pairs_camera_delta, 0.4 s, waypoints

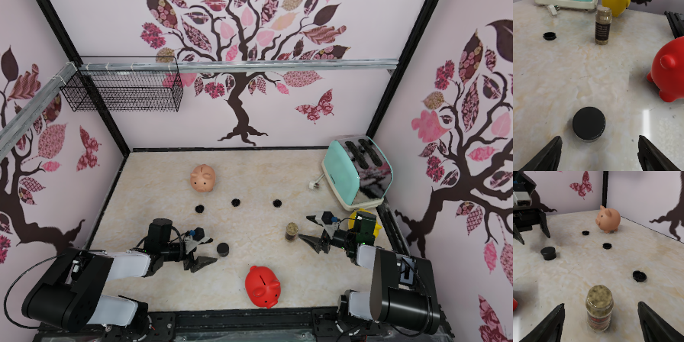R 167 189 849, -87 -21 45, 45 -71 54, 72. L -152 267 856, 86 12 50, 29 69 -67, 72. Camera 889, 0 -65 -76

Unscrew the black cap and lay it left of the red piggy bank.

R: position x=-1 y=+4 z=-2 rotation rx=-2.4 ry=-1.4 rz=+0.6 grip=+1 | L: position x=+2 y=-13 z=-2 rotation rx=+3.2 ry=+0.8 rz=-0.7 grip=+1
